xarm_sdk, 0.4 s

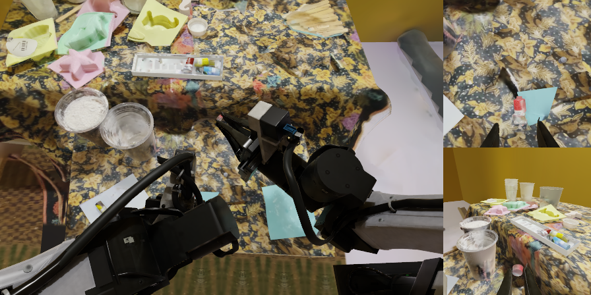R 280 18 173, 67 74 4, 74 -68 1, 11. L 172 95 60, 53 -9 -84, -18 -98 -1, 35. Camera 71 40 562, 39 -3 -92, -3 -100 2
right.set_servo_cartesian([280.1, 18.4, 173.3, 18.4, -87.5, -150.9])
right.set_gripper_position(99)
left.set_servo_cartesian([172.3, 94.7, 60.1, -179.6, -32.5, -10.4])
left.set_gripper_position(320)

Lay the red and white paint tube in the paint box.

right.set_servo_cartesian([275.9, 12.2, 170.0, -3.0, -87.6, -129.2])
right.set_gripper_position(50)
left.set_servo_cartesian([171.8, 94.7, 59.9, -179.6, -32.5, -10.4])
left.set_gripper_position(331)
